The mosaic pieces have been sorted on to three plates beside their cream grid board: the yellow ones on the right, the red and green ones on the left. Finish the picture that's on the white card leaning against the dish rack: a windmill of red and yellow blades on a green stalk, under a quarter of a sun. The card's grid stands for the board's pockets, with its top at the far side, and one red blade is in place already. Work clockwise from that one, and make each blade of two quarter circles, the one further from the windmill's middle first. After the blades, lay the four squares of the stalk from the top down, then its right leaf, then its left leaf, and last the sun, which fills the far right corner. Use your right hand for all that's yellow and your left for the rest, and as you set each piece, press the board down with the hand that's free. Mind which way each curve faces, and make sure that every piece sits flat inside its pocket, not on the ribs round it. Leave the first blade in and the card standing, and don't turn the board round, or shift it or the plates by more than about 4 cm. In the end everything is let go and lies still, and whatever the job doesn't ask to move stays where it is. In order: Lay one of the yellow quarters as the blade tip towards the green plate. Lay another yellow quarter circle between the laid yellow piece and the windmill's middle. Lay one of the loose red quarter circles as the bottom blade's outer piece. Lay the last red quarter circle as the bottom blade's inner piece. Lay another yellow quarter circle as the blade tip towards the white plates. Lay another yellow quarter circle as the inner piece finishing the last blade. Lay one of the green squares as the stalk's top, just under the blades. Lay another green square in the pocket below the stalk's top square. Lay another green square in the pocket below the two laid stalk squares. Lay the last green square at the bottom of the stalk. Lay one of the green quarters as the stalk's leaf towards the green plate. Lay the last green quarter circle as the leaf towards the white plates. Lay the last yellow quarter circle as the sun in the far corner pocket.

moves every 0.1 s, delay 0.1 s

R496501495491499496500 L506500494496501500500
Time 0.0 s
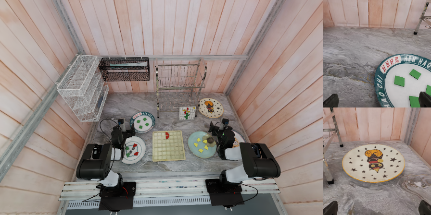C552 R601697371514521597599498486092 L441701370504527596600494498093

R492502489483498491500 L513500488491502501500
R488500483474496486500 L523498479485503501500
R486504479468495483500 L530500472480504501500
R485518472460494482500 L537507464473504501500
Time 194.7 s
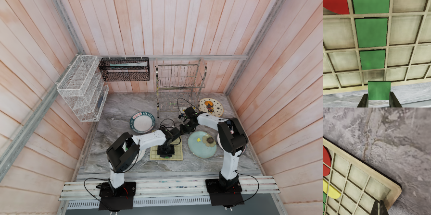C552 R535721361455589497583543534002 L512718317512598483599487498023

R516523491496501489500 L499511500
R516523492496501489500 L499510499
R516523492496501489500 L498509499
R516523491496501489500 L499507499
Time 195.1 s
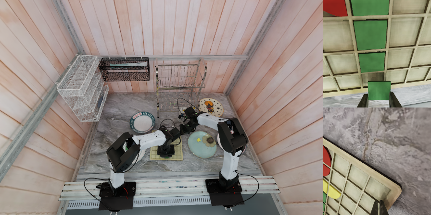C552 R535721361455589497583543534002 L512720317512598483599487499023

R515523491496501489500 L499505500
R516523491496501489500 L500502500
R516523491496501489500
R516523491496501489500
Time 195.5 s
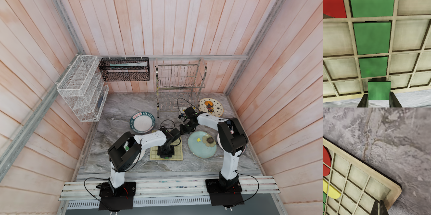C552 R535721361455589497583543534002 L511721317512598482599488499023

R516523491496501489500
R516523491496501489500 L497500502
R516523491495501489500 L495500504
R516523491495501489500 L494500505499500501490
R516523491496501489500 L493500507
R516523492496501489500 L493500506
R516523492496501489500 L494499505
R516523491496501489500 L495500504
R515523491496501489500 L495500503
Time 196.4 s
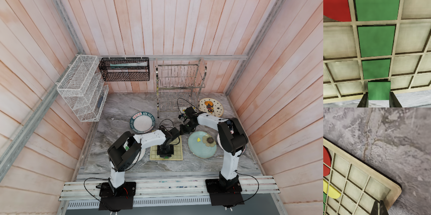C552 R535721361455589497583543534002 L511721318513597481599487499023

R516523491496501489500 L495500504
R516523491496501489500 L495500504
R516523491496501489500 L496499503
R516523491496501489500 L497499503
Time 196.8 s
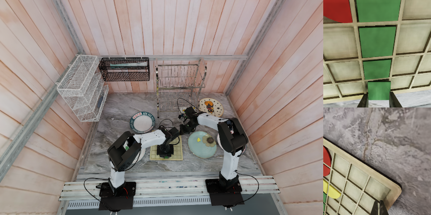C552 R535721361455589497583543534002 L510721318513597480599487499023

R516523491496501489500 L498500502
R516523491495501489500 L499499502
R516523491495501489500
R516523491496501489500
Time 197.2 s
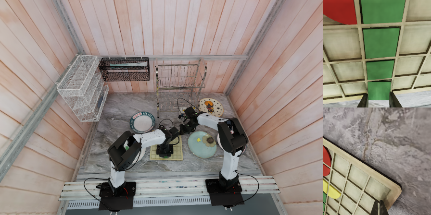C552 R535721361455589497583543534002 L510721318511597480599488499023

R516523492496501489500
R516523492496501489500
R516523491496501489500
R516523491496501489500 L499500501501499500514
R516523491496501489500 L500500501501499500511
R516523491496501489500 L500499501501499500508
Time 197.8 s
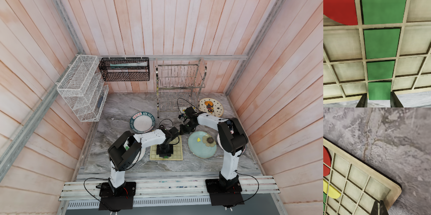C552 R535721361455589497583543534002 L509721319510598481599489499035

R516523491496501489500 L502499498
R516523491496501489500 L503499497
R516523491496501489500 L503499497
R516523491495501489500 L503499497
R516523491495501489500 L503499498
R516523491496501489500 L502499498
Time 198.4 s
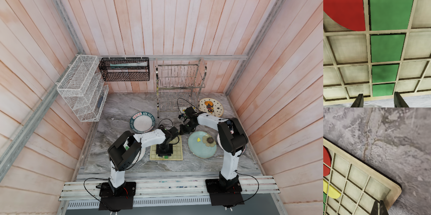C552 R535721361455589497583543534002 L509721319510598482600490499035

R515523491496501489500 L502499498
R515523491496501489500 L502499498
R516523491496501489500 L502499499
R516523491496501489500
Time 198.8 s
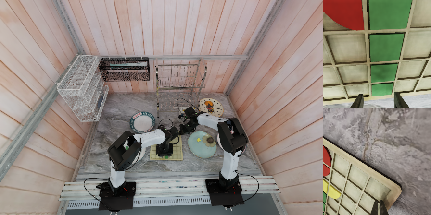C552 R535721361455589497583543534002 L509721319510598481599489500035

R516523491496501489500
R516523491496501489500
R516523491496501489500 L499491500
R517523491496501489500 L499482500
R517523491495501489500 L492470501500495501500
R516523491495501489500 L487460504500489502500
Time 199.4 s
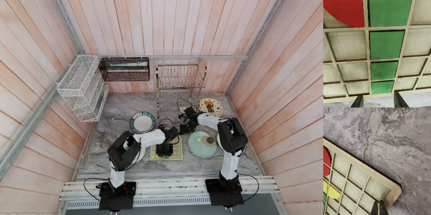C552 R535721361455589497583543534002 L509719319510598481599490500035

R516523490496501489500 L474460508500478503500
R515523491496501489500 L461466511500469505500
R515523492496501489500 L447477512499462507500
R516523491496501489500 L439486509497460509500
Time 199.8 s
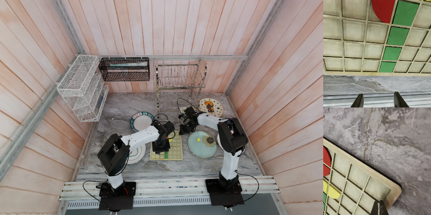C552 R535721361455589497583543534002 L501707322516598486596488525035

R516523491496501489500 L436493509496459509500
R516523491496501489500 L436495511497459509500
R516523491496501489500 L435498511498459508500
R516523491495501489500 L435499511498460507500
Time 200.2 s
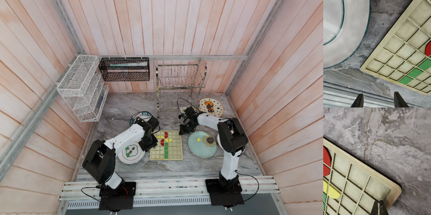C552 R535721361455589497583543534002 L481705326516598490577495564035

R516523491496501489500 L436502510498460506505
R516523491496501489500 L437503511497461506505
R516523492496501489500 L441507509497461505500
R516523491496501489500 L444509509497461504500
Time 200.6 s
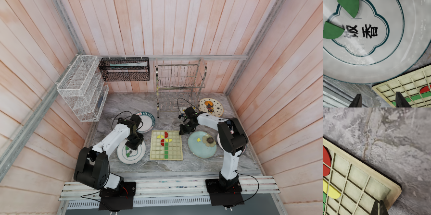C552 R535721361455589497583543534002 L461706330516599495542498591039

R516523491496501489500 L449514508498462503500
R516523491496501489500 L454516510499462503500
R516523491496501489500 L465522510500465503500
R516523491495501489500 L473527509500468502500
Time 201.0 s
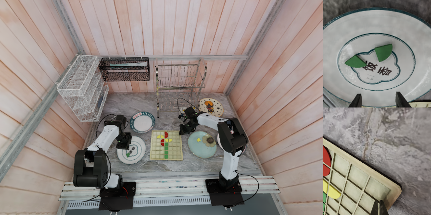C552 R535721361455589497583543534002 L446711332516599499503501600039

R516523491495501489500 L484528507500478502500
R516523491496501489500 L489527506499487502500
R516523491496501489500 L494518506500494502500
R516523492496501489500 L495510505500497502500
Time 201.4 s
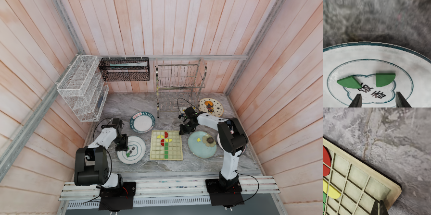C552 R535721361455589497583543534002 L443718333516599501486501599039

R516523491496501489500 L495505503
R516523491496501489500 L495504501
R516523491496501489500 L495504499498499502500
R516523491496501489500 L495504499498499502500
